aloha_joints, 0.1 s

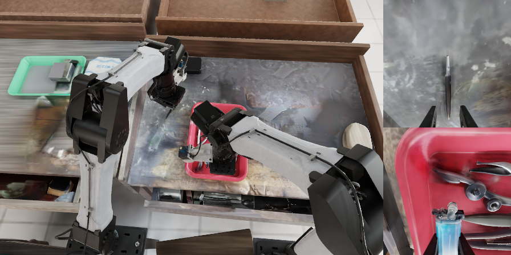R joints 42 100 65 -54 0 -48, 228 -46 34, 1 0 -100, 100 -1 1, 22. L joints -16 130 105 -65 0 5, 424 128 20, 1 0 -100, -37 -93 0, 27. Camera 10 0 704, 44 6 -90, 8 -100 -3
[-0.279, 2.275, 1.841, -1.129, 0.001, 0.093, 0.29, 0.726, 1.753, 1.133, -0.942, 0.007, -0.832, 0.23]

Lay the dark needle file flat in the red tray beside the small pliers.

[-0.280, 2.316, 1.823, -1.081, -0.008, 0.077, 0.30, 0.733, 1.785, 1.112, -0.899, 0.007, -0.835, 0.12]
